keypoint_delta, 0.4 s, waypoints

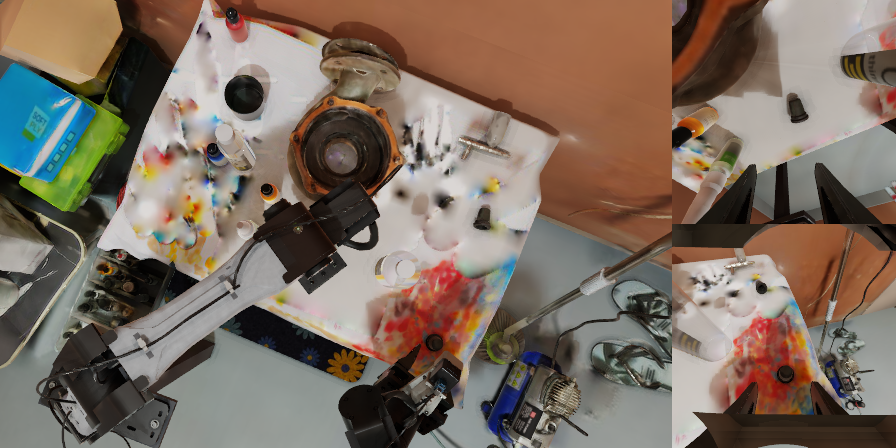R 149 887 -124, 51 60 61, 77 -1 -63, 54. L -37 866 40, 1 100 -2, 61 -2 -79, 55. Camera 972, 1 100 10, 100 -1 0

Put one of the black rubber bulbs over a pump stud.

R500500500506498497498498502 L520514502497501506503499500
